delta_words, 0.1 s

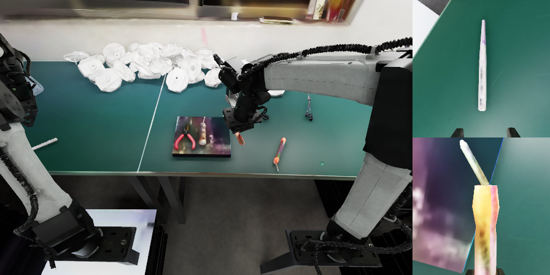R 94 459 404, -8 98 19, 97 3 26, 14. L -583 428 424, -28 94 -19, -57 0 82, 32. Camera 547, -1 78 63, 100 1 0

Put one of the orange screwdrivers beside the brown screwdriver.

R left 60 up 10 away 18 tipaway 3 cw 14 tipright 1 close 14 L right 0 close 1
